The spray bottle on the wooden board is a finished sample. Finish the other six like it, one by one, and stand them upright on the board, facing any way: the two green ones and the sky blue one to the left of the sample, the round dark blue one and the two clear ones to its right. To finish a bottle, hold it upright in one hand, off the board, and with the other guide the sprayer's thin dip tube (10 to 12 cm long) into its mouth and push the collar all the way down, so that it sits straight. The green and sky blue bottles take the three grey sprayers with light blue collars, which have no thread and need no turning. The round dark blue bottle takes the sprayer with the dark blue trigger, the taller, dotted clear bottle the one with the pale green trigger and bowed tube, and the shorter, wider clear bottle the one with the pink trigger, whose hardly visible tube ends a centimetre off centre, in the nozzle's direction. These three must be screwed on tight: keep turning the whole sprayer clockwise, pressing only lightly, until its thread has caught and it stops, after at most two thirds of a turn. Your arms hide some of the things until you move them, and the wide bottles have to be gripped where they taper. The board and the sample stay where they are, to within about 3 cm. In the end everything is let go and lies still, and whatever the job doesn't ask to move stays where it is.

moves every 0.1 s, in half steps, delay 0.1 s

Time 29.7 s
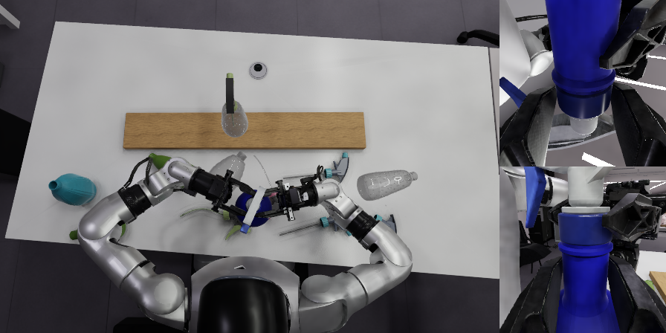C579 R500660262404481481480501598029e572658236 L501651260590494457543500590033e427644250

R502500504 L498480511497492497490
R503502503 L499482510498494496490
R503504503 L500484508
R503506503 L500486508
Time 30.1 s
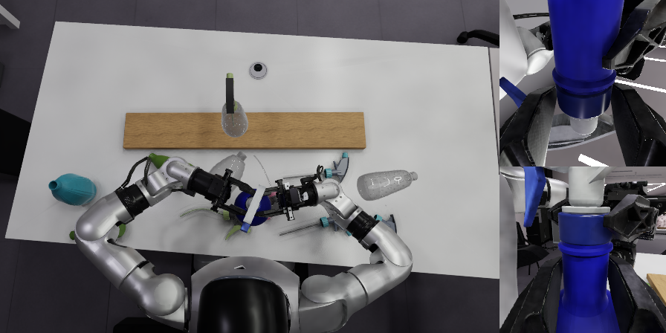C579 R500659263404480482481501598029e572658236 L501650261591495459541501591033e427643250

R503506503 L500486508
R503506503 L499486507
R501506501 L499486507
R501504501 L497488506
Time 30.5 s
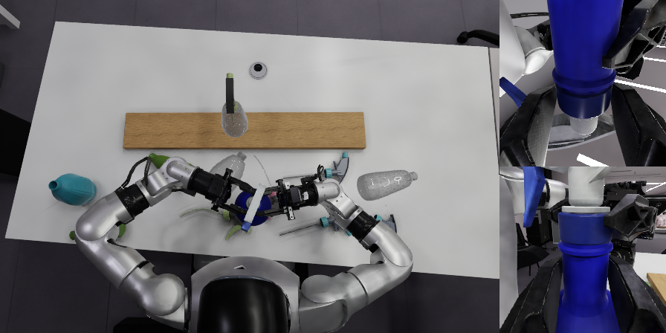C579 R500659263404479482481502598029e572658236 L502650261591494460540502592033e427643250

R501504499 L497490506
R501506499 L499490504
R501506499 L499490504
R501506501 L497490503
R501508499 L497492503
